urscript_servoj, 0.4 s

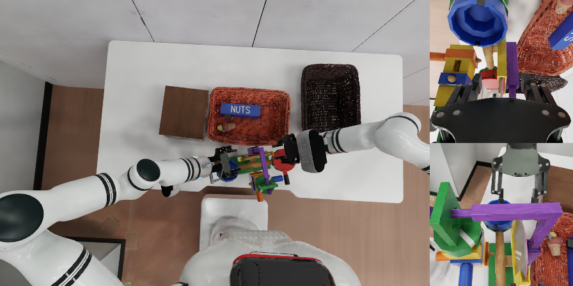R joints 64 66 33 81 122 -60 111, 317 -76 206, -11 49 -87, 97 23 1, 31. L joints -77 -48 7 -116 -14 -7 -71, 283 63 218, 14 -62 -77, 97 22 0, 51. Camera 275 115 955, 8 1 -100, 5 -100 -1
servoj([1.1239, 1.1441, 0.5773, 1.4141, 2.1376, -1.0439, 1.9439]) # right
rq_move(121) # right
servoj([-1.3517, -0.8457, 0.1214, -2.0222, -0.2416, -0.1206, -1.2442]) # left
rq_move(33) # left

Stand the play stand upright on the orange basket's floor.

servoj([1.1167, 1.1958, 0.5488, 1.4123, 2.1004, -0.9945, 1.9618]) # right
rq_move(127) # right
servoj([-1.3154, -0.9312, 0.0877, -1.9922, -0.2457, -0.0552, -1.2322]) # left
rq_move(126) # left
